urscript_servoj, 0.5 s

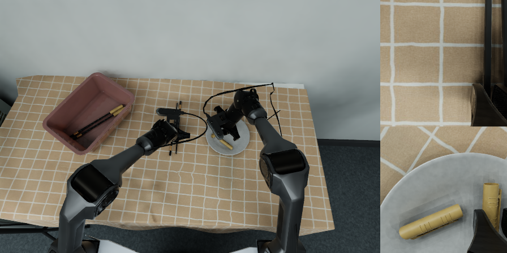R joints 10 131 -102 17 68 -115, 425 -152 22, -9 27 -96, 87 49 6, 21. L joints -35 126 -91 16 42 -43, 416 32 13, 35 -4 -94, -10 -100 0, 14. Camera 66 -38 874, 41 0 -91, 0 -100 0
servoj([0.1815, 2.2920, -1.7797, 0.2954, 1.1935, -2.0119]) # right
rq_move(201) # right
servoj([-0.6160, 2.2005, -1.5796, 0.2734, 0.7283, -0.7479]) # left
rq_move(218) # left

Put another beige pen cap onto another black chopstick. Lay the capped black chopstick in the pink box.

servoj([0.1876, 2.2900, -1.7668, 0.2946, 1.1826, -2.0054]) # right
rq_move(238) # right
servoj([-0.6085, 2.1986, -1.5808, 0.2617, 0.7404, -0.7308]) # left
rq_move(255) # left
